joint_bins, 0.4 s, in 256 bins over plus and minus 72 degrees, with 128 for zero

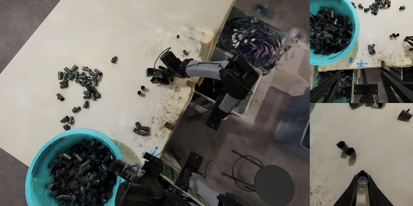R joints -8 107 58 -9 -29 -34, 430 -161 52, 53 43 -73, 58 -81 -6, 22. L joints 12 76 99 -85 7 11, 271 228 316, 45 -2 -89, -2 -100 1, 92. Camera 288 80 848, 9 -15 -98, -87 -50 0

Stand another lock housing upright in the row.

122 159 150 117 85 100 25 128 128 128 128 128 128 255
